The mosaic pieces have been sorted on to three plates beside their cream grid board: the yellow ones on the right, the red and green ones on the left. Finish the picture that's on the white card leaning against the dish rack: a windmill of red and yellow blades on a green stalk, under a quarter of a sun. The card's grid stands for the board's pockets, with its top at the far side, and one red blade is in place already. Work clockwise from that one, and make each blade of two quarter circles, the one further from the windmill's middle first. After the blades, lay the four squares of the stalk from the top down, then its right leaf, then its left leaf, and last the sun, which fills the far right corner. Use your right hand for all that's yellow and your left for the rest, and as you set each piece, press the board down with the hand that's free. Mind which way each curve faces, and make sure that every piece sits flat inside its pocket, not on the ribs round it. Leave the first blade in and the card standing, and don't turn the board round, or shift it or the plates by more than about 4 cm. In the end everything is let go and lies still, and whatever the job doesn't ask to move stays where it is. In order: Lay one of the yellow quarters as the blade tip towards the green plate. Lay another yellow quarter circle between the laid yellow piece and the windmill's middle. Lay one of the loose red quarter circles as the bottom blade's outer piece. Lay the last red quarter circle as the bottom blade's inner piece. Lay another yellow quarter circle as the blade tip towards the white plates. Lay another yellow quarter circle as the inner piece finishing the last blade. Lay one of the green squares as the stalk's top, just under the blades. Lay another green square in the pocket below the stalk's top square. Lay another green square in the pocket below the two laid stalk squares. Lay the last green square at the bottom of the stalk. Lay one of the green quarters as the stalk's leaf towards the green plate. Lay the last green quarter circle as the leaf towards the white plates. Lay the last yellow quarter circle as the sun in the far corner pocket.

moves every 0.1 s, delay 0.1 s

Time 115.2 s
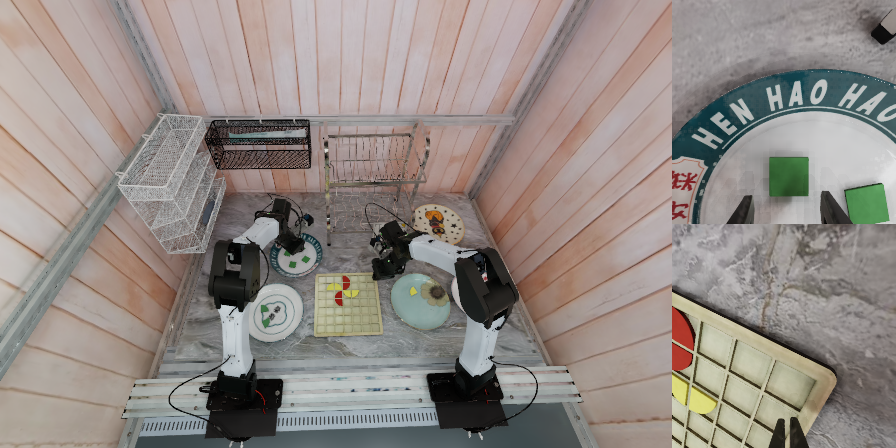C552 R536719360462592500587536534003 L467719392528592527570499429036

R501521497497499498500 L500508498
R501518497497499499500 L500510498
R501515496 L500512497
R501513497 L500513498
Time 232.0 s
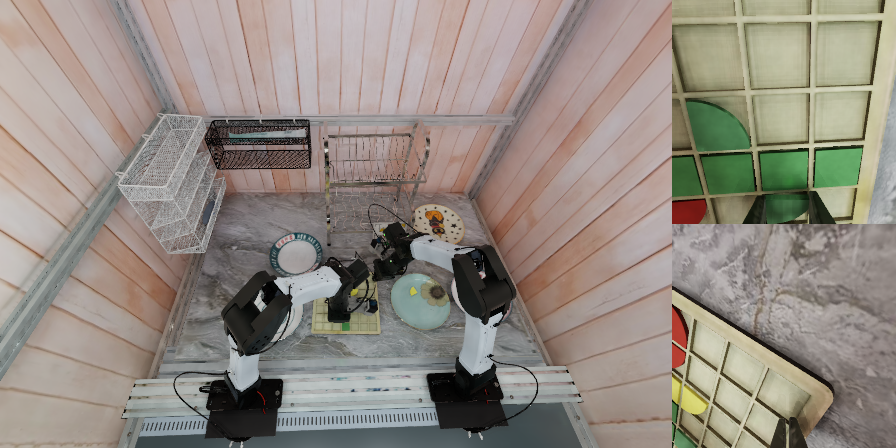C552 R536721361455589497584543534002 L506722327507600493496494400023

R515523491496501490500 L495500503
R515523491496501490500 L495498502
R515523490495501489500 L495497502
R515523490495501489500 L493497505
R515523490495501489500 L491497507
R515523491496501490500 L492497506
R516523491496501490500 L493498505
R516523491496501490500 L494498505502500503490
R515523490495501489500 L494498505502500503490
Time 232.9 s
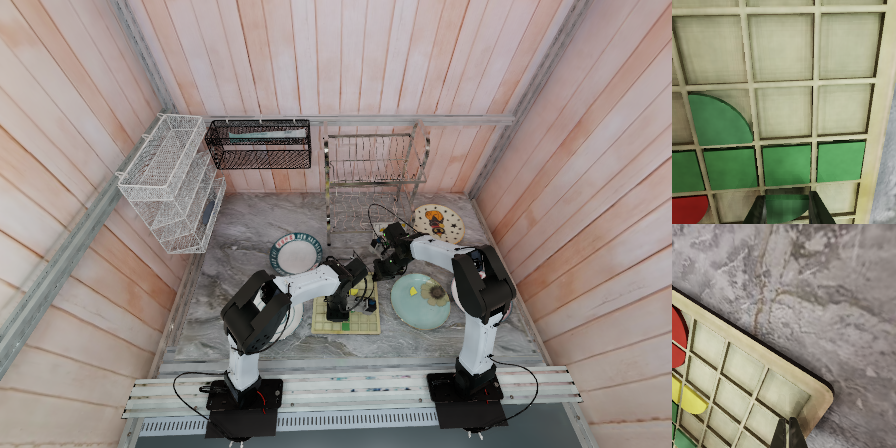C552 R535721361455589497584543534002 L505722327507599492496493400023

R515523489495501489500 L494498505502500503490
R515523490495501489500 L495498505502499502490
R516523491496501490500 L496498505
R516523491496501490500 L496498504
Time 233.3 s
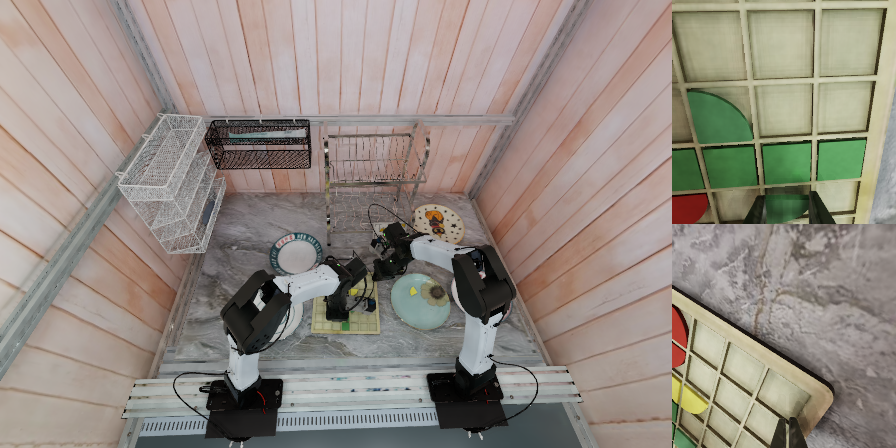C552 R535721361455589497584543534002 L504722327507600493496493400023

R516523491496501489500 L497498504
R515523490496501489500 L499498501
R516523490495501489500 L499498501
R516523490495501489500 L499498501
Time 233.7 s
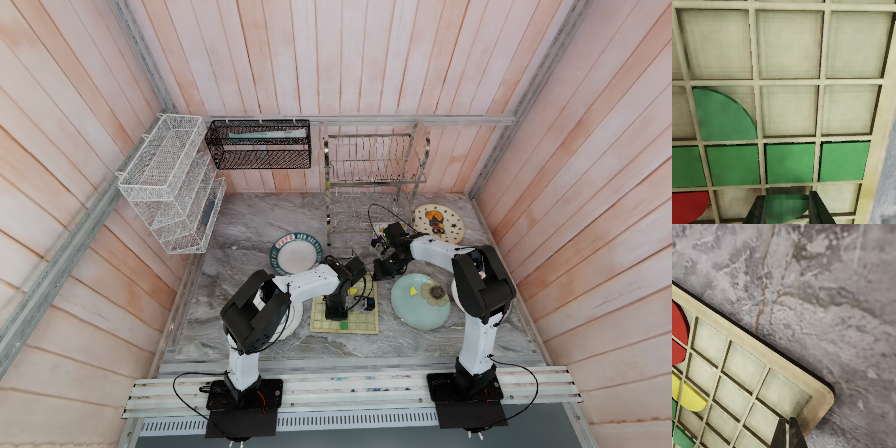C552 R535721361455589497583543534002 L504722328506600494496494400023

R516523490496501489500 L500498500
R516523491496501489500 L500498500
R516523491496501489500 L500498500
R516523490496501489500
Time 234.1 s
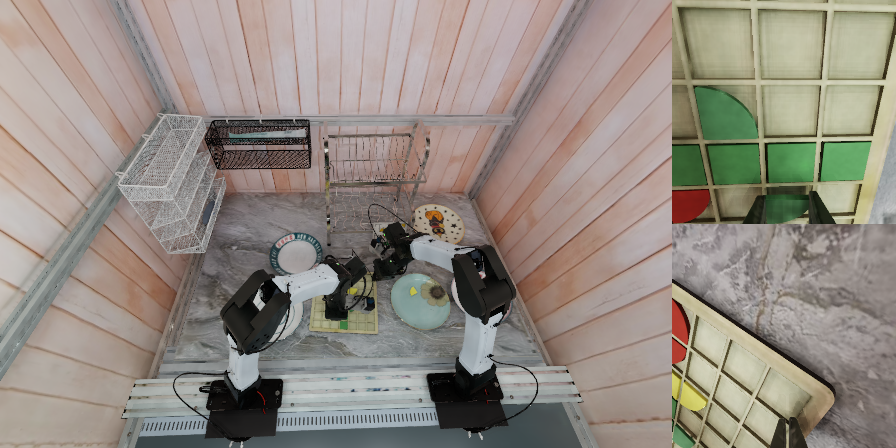C552 R535721361455589497583543534002 L503722329505600494496494400023

R516523490496501489500 L501498499
R517523490495501489500 L501498499
R517523490495501489500 L501498499
R516523490495501489500 L501499499
R516523490496501489500 L501499499
R516523490496501489500 L501499499
R516523491496501489500 L501499499
R516523490496501489500 L501499499
R516523490495501489500 L501499499
R516523490495501489500
R517523490495501489500
R516523491496501489500 L500500499
R516523491496501489500 L500501500
R516523490496501489500
R516523490496501489500
R516523490496501489500
R516523490495501489500
R517523490495501489500 L499501500500500500514
R517523490495501489500 L500501500500500500512
R516523491496501489500 L500501500500501500509
R515523490496501489500 L504501499
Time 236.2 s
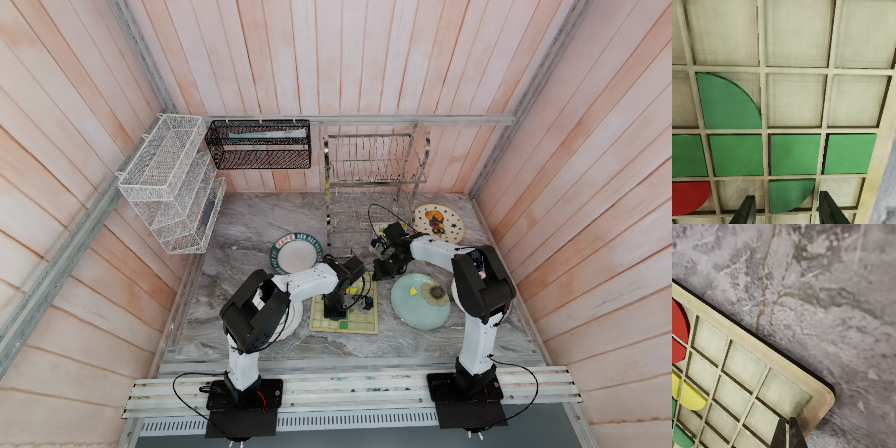C552 R535721361455589497583543534002 L502722329503600494498494400034

R515523490496501489500 L505501499
R516523490496501489500 L505501499
R517523490495501489500 L505501499
R517523490495501489500 L504501500
R517523490495501489500 L503500500
R516523490496501489500 L503501499
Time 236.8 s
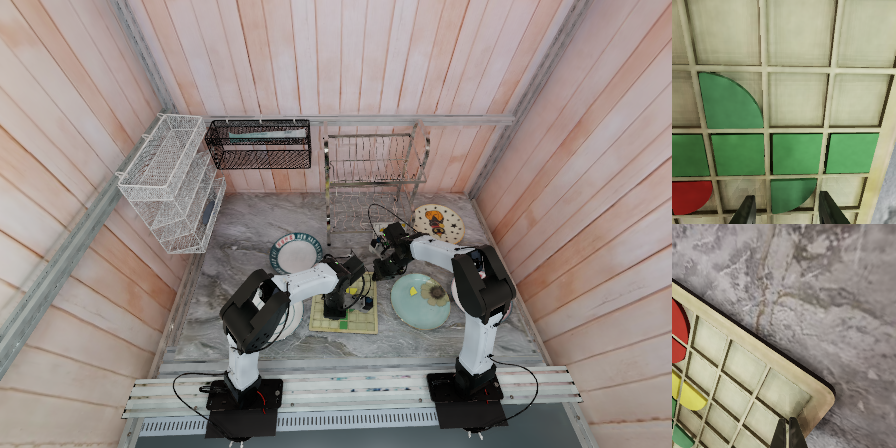C552 R535721361455589497583543534002 L502722329504600495497495400034

R516523490496501489500 L502501499
R516523490496501489500 L502500499
R516523490496501489500 L501500498
R516523490495501489500
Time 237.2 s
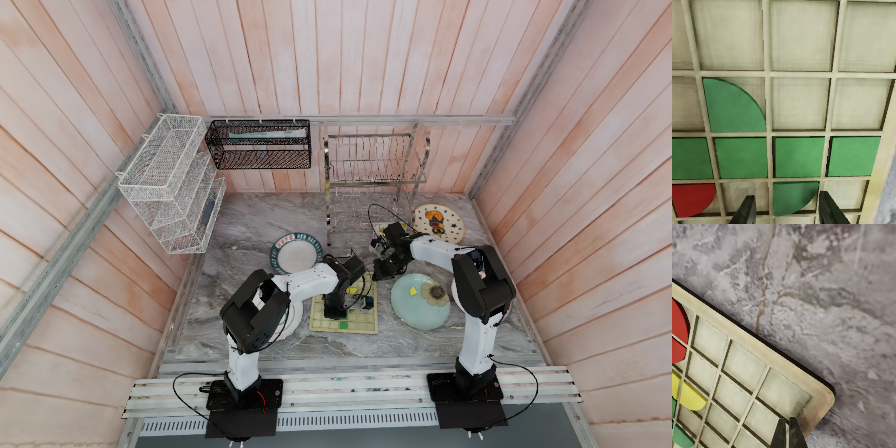C552 R535721361455589497583543534002 L503722329504600495496495400034

R517523490495501489500
R517523490495501489500
R516523490496501489500
R507509495498500495500 L499492500
R500496500500500500500 L499484500
R501488500 L499471496500498501500
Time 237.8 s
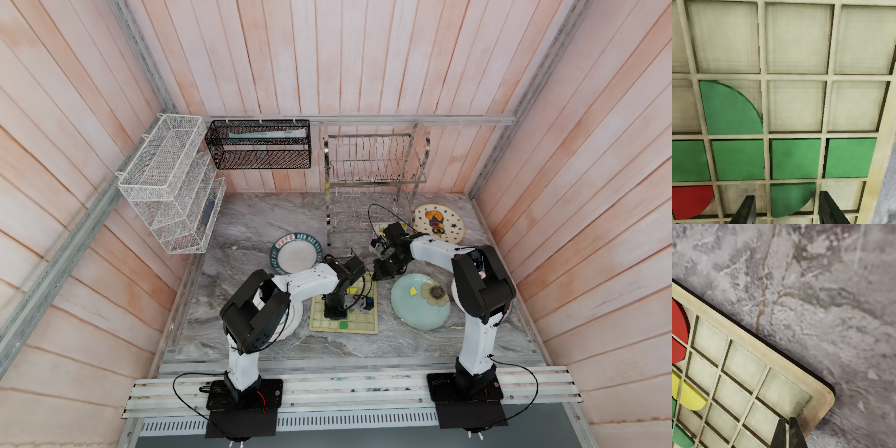C552 R535721361455589497583544534002 L502722329504600494496494400034

R502480499 L500458494501497501500
R509469497502500496509 L497463480503493502500
R515458497505500493509 L491476466504489505500
R531453492509499489515 L487500466504488507500
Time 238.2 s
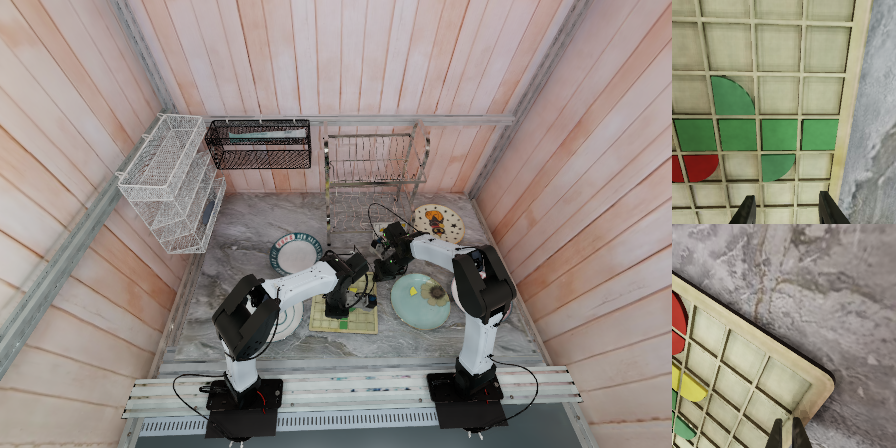C552 R537719359458591495585541533010 L504711324506600497498497400034

R545452488512498485511 L485519474503487509500
R561465481513498480516 L489525491503489507471
R571481473512498476511 L495523503504491503471
R569500472510497475515 L500515508504494501486
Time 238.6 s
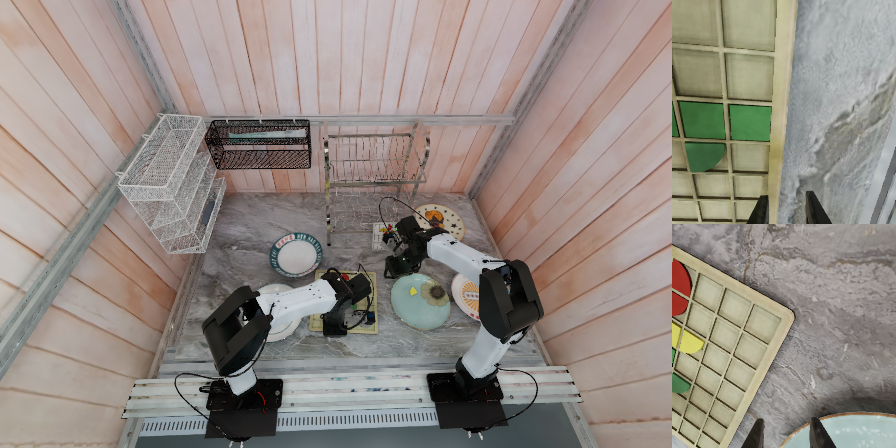C552 R551708355471595507589524538030 L500716315499600497505497400002

R562508477511497475510 L500510508504495501500
R545517487510497480505 L499507506503496502500
R531521497511497484500 L497507505502497503500
R517518507510498490500 L496506504501498503500
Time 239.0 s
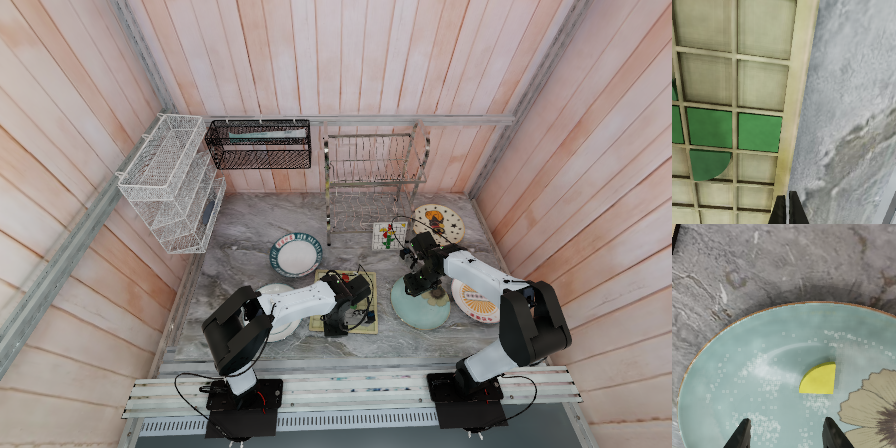C552 R567715345491599510591504542039 L501717316501600499507499400002

R509514511509499494500 L496506504501498503500
R504505513508500497500 L497506503501498503500
R502501510506500498500 L498504502
R502498507504500499500 L498502501
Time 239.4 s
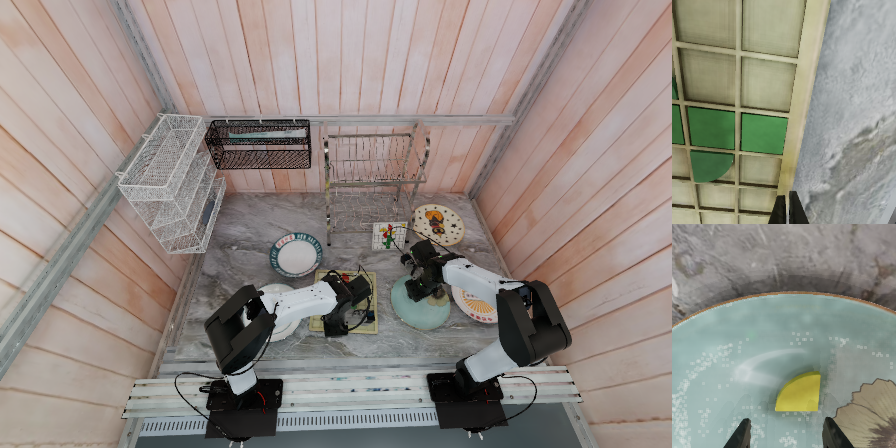C552 R569720347494599515590499543039 L501719317498600500509500400002

R502497505503500499500
R502497503
R502497502
R502498501
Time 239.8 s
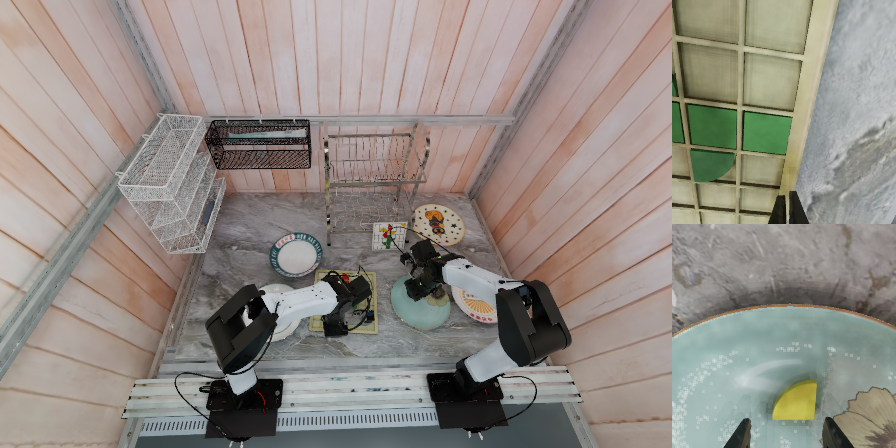C552 R569719348495599516590498544039 L500719317498600500509500400002

R501498501
R501498501
R500498501
R500498500
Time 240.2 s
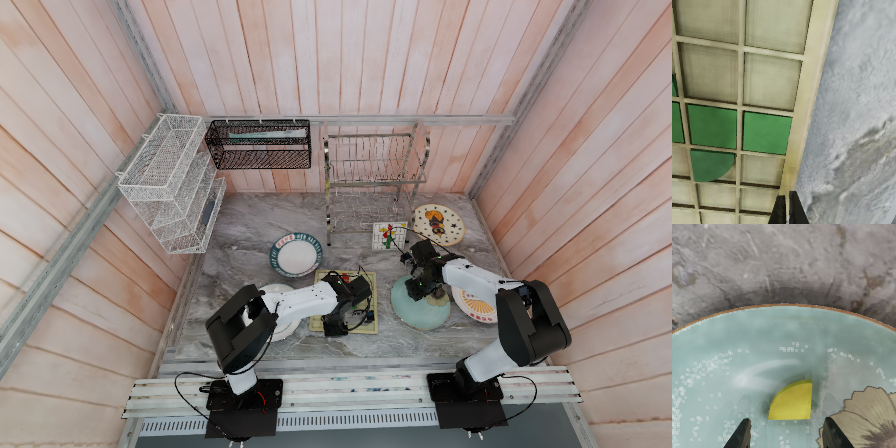C552 R569719348495599517590497543039 L500719317498600500509500400002

R500498500
R500498500
R499498501
R499498501
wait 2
R499501501 L500505500
R499503501500501500500 L500510500
R499506501 L500511500
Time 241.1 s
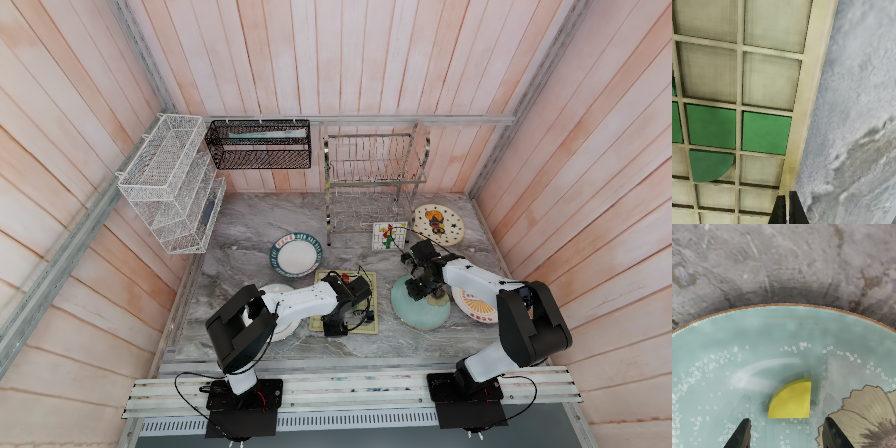C552 R569719348495598517590497543039 L500720317498600500509500400002

R499508500 L502510501
R500510499 L503509502
R500511499 L503510502
R500510499 L502511501
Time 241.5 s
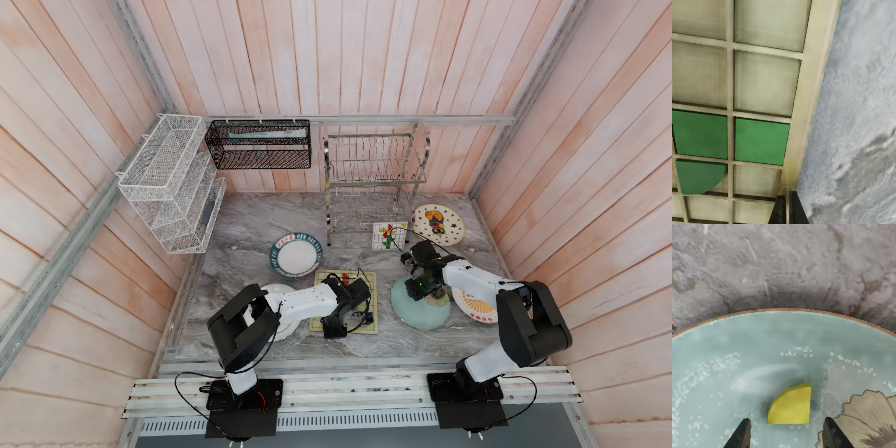C552 R569720348495598519590496543039 L500722316498600500509500400002

R500508499 L502511501
R500508498 L502509501
R500508498 L501509501
R500508497497501499500 L501509501
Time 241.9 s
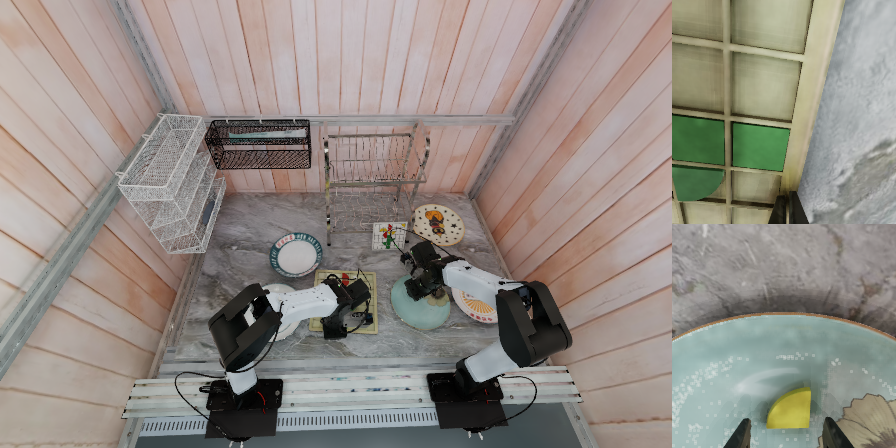C552 R569720349495598520590496543039 L500723316498600500509500400002

R501508497497501499500 L501509501
R501507498 L501509501
R501504499 L501509501
L501509501
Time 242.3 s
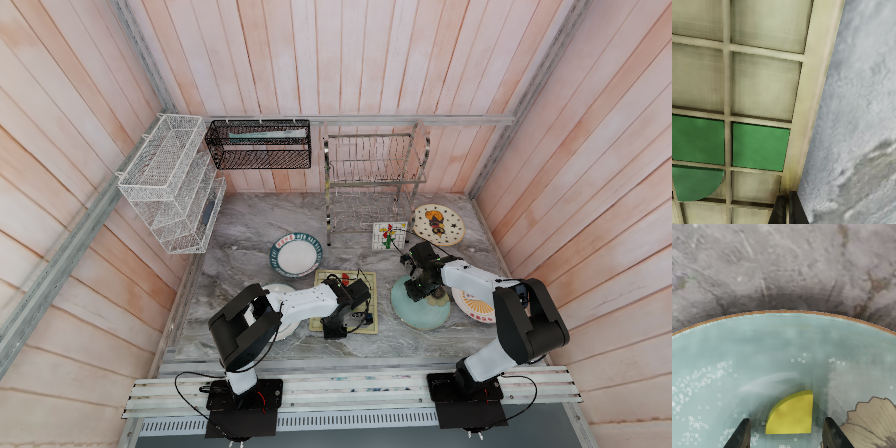C552 R569722348495598518590496543039 L500723316498600500509500400002

L501509501
R500502499499500500475 L501509501
R500502499500500500475 L501509501
R500502499499500500486 L501509501
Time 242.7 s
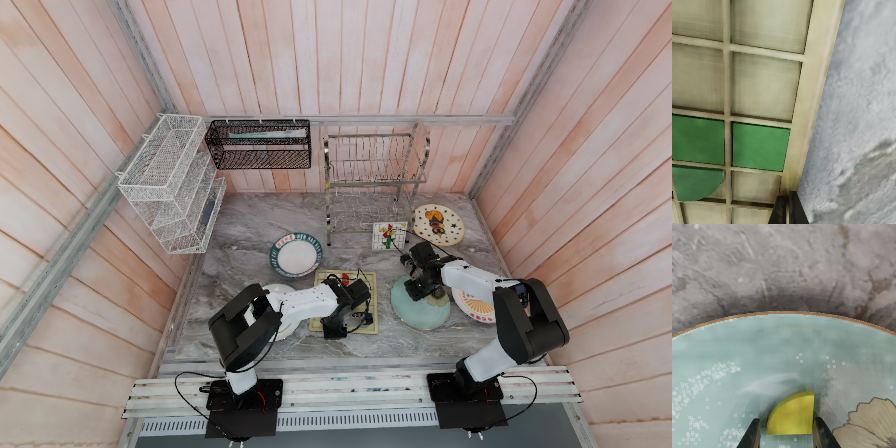C552 R569722348495598518590497543023 L500723316498600500509500400002

R501501499500500500491 L501509501
R501501499500500500491 L501509501
R500501499500500500491 L501509501
R500493499 L501509501
R500484499 L501509501
R496472501499496498490 L500510500
R492459504499492497490 L500512500
R479454512498481494490 L499513500
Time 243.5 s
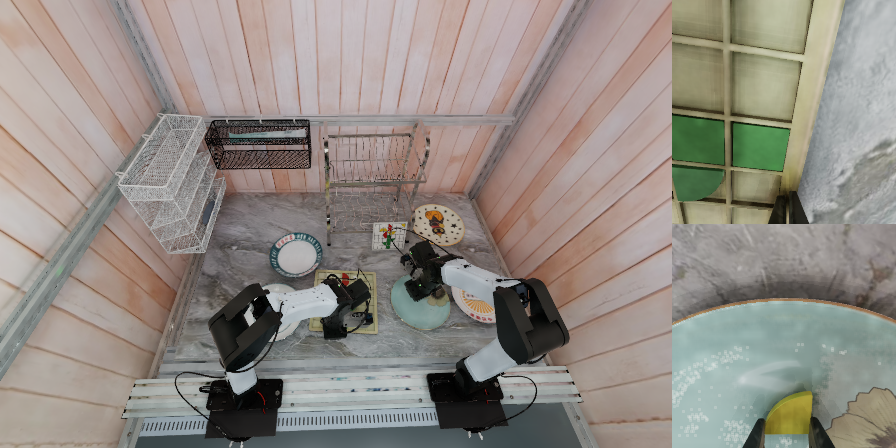C552 R569718348497599515590496543023 L500723316498600500509500400002

R468459514496471492490 L499515499
R460473512492464489490 L499515499
R460486509489462488490 L499515499
R461493507488461488490 L499515499
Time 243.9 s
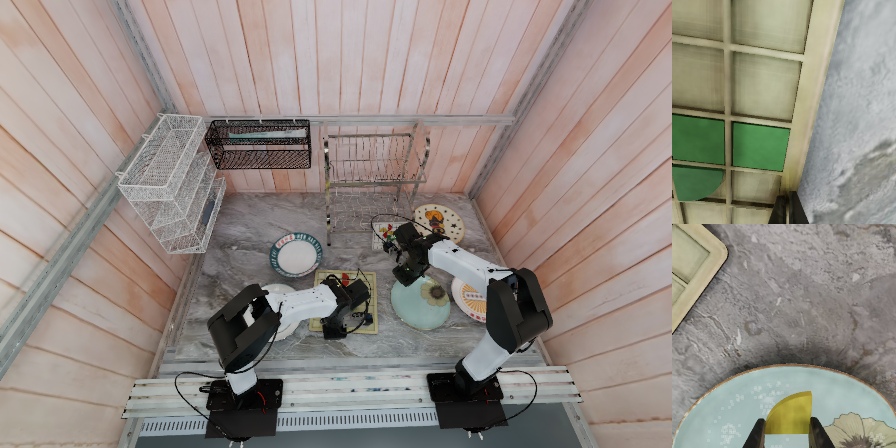C552 R555709356500599512573492568023 L500723316498600500509501400002

R461494509488460489490 L499514499
R463498509488459490490 L499514499
R465501508487459491490 L499514499
R475508503487461492490 L499514499
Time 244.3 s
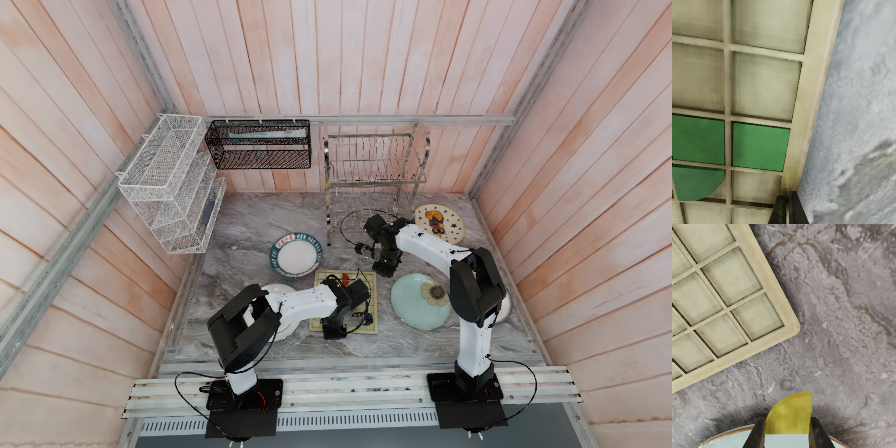C552 R540712363507600504541494591023 L500723316498600500509501400002

R482513499486463493490 L499514499
R493513494489473494490 L499514499
R498511494493482497490 L499514499
R501503493496490499490 L499514499
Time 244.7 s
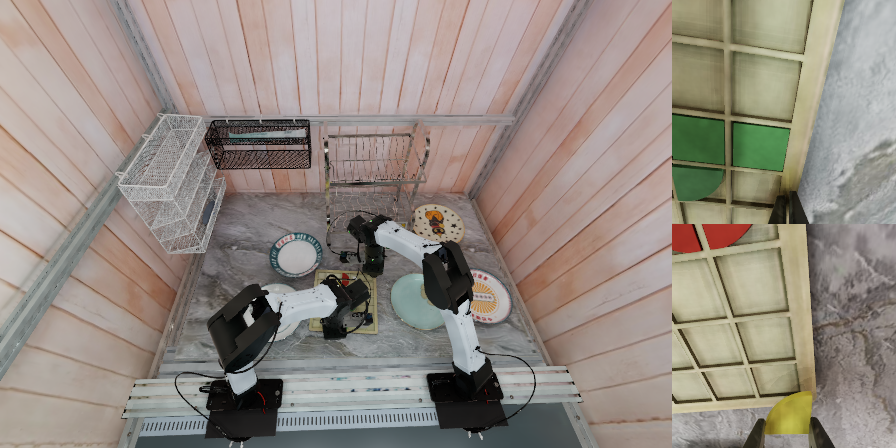C552 R536719364513599496515502599023 L500723316498600500509501400002

R500497495497494500490 L499514499
R499495496498495500490 L499514499
R499494497498496500490 L499515499
R499495496498497500490 L499514499
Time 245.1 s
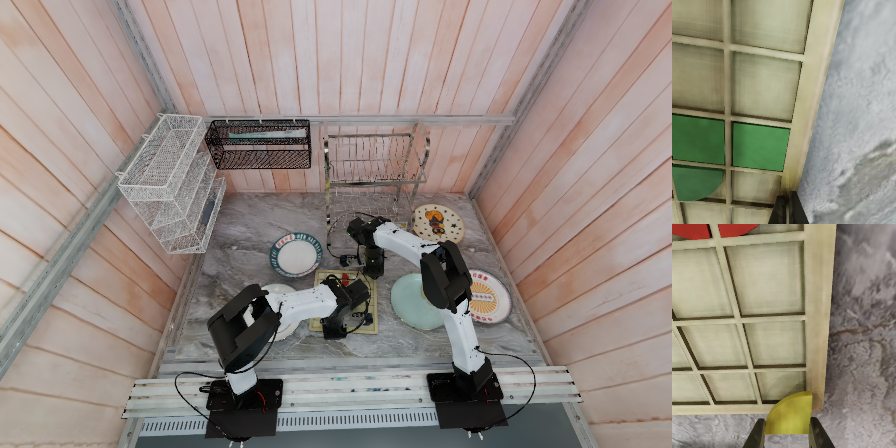C552 R536719363514599496512502599023 L500723316498600500509501400002

R499495497498497500490 L499514499
R499495497 L499514499
R499495497 L499514499
R499497498 L499515499
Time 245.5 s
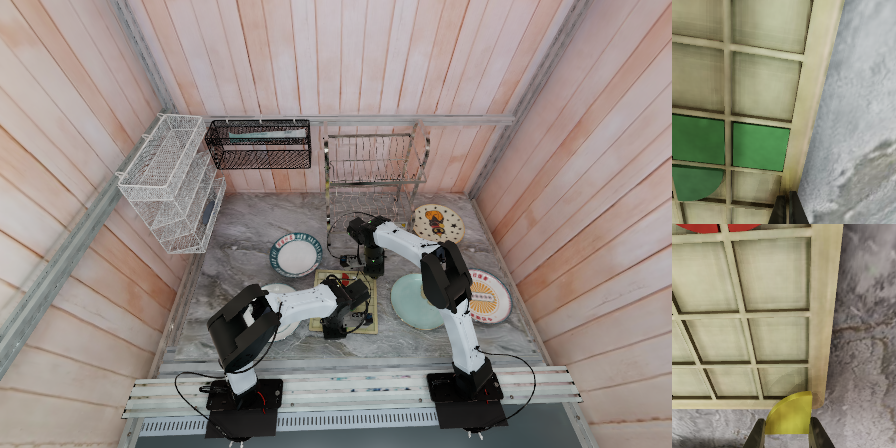C552 R536719363514599496510503599023 L500723316498600500509501400002

R499498498 L499515499
L499515499
L499514499
L499514499
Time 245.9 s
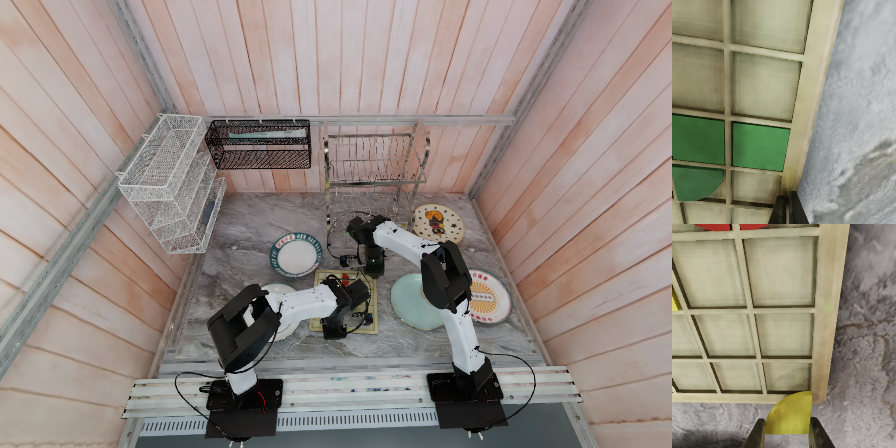C552 R536718363514599495510503599023 L500723316498600500509501400002

L499514499
R498501499 L499514499
R496500498500499501490 L499514499
R497500498 L499514499
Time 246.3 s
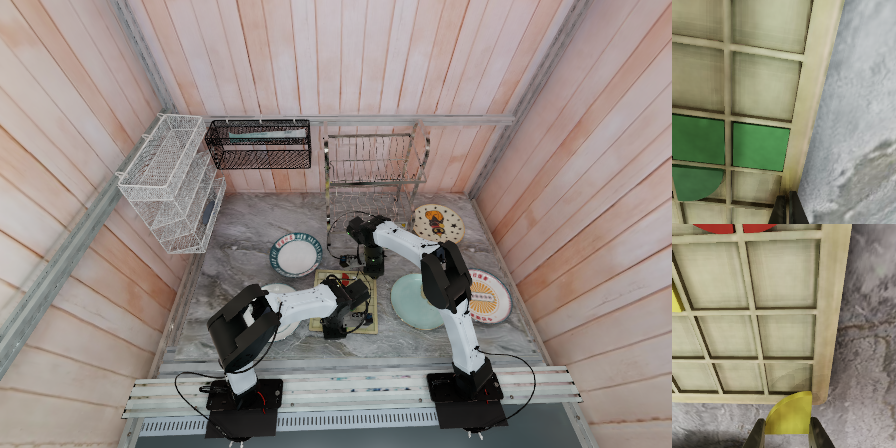C552 R536718362514599495509504599023 L500723316498600500509501400002

R498500499 L499514499
R500503500 L499514499
R500507501 L499514499
R500509501 L499515499
R500510501 L499514499
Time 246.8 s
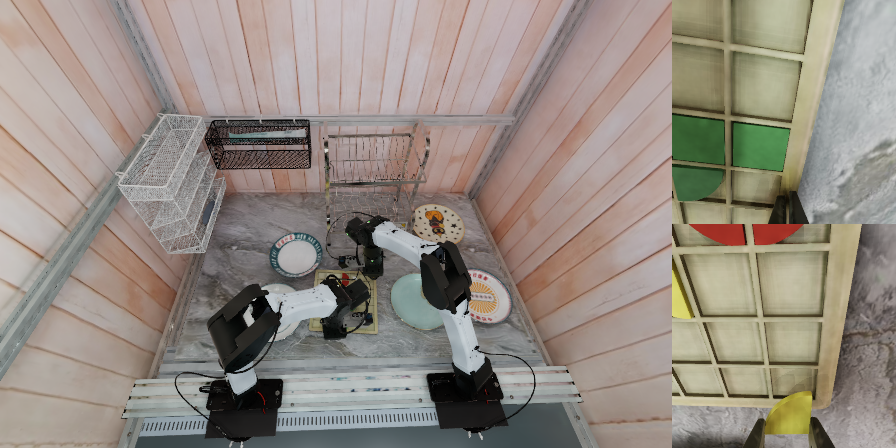C552 R535718362513599495509504600023 L500723316498600500509501400002

R501510500 L499514499
R502509499 L499514499
R502507499 L499515499
R502506499 L499514499
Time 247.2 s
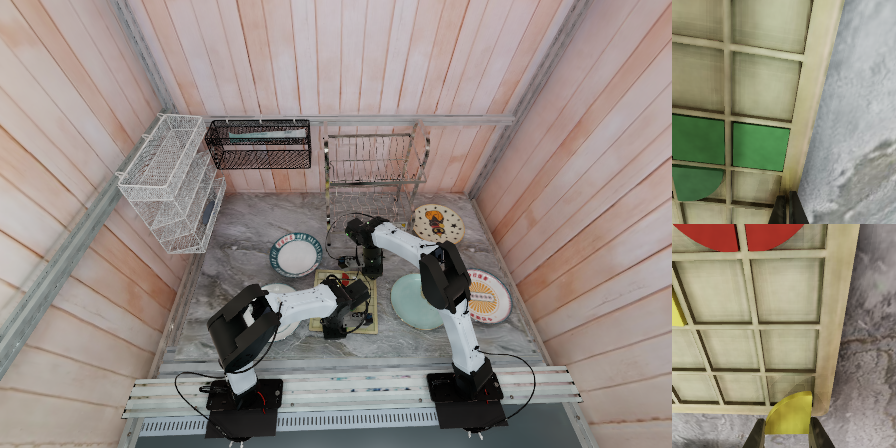C552 R535719362513599495509504600023 L500723316498600500509501400002

R502506499 L499514499
R502506499 L499514499
R501505499 L499514499
R501502500 L499514499
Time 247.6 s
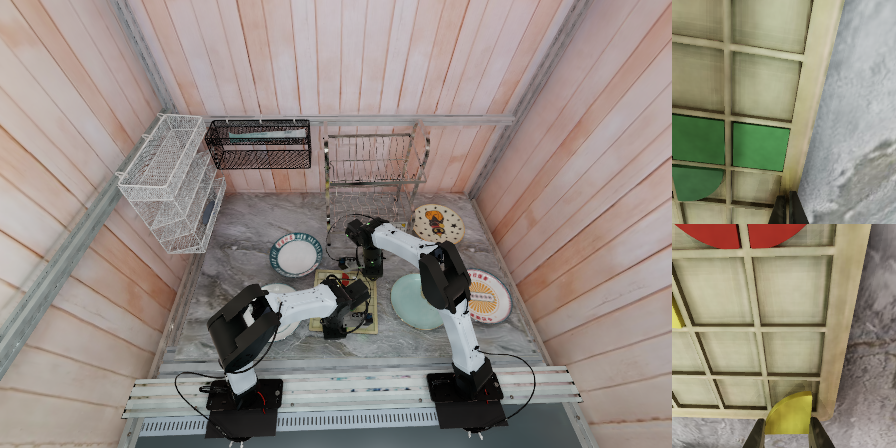C552 R535720362514599495509504600023 L500723316498600500509501400002

L499514499
L499514499
L499515499
L499514499
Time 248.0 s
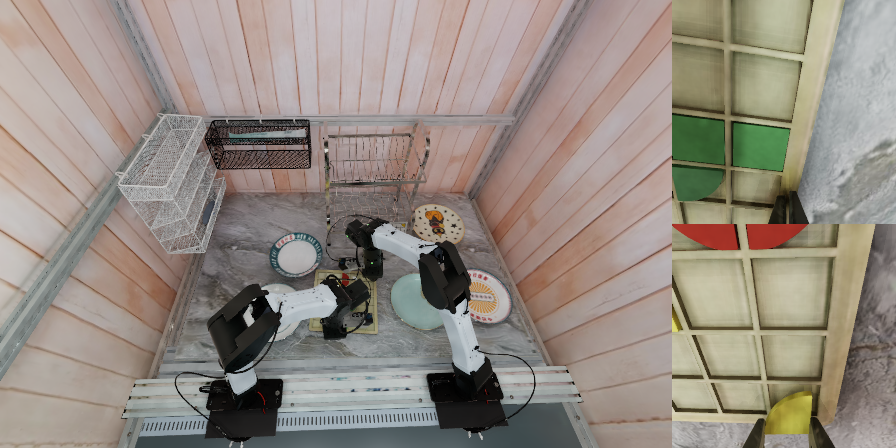C552 R535721362513599495508504600023 L500723316498600500509501400002

L499514499
R500499500 L499515499
R498499502501500500490 L499514499
R496499503502500501490 L499514499
R494499505503500501490 L499514499
R492499506504500502490 L499514499
R493499505503500501490 L499514499
R495499504 L499514499
R496499503 L499514499
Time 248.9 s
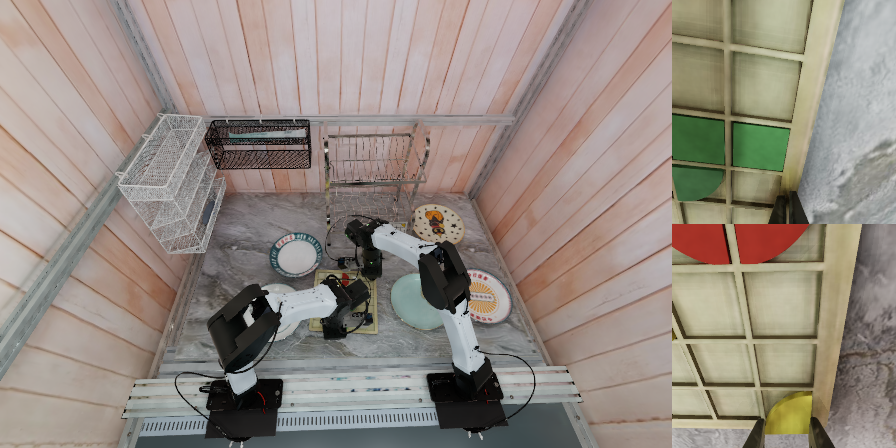C552 R534721363512599497508502600023 L500723316498600500509501400002

R497500502 L499515499
R497500503 L499514499
R497500502 L499514499
R497500502 L499514499
R497500502 L499515499
R497500502 L499514499
R498500502 L499514499
R498500502 L499514499
R498500502 L499514499
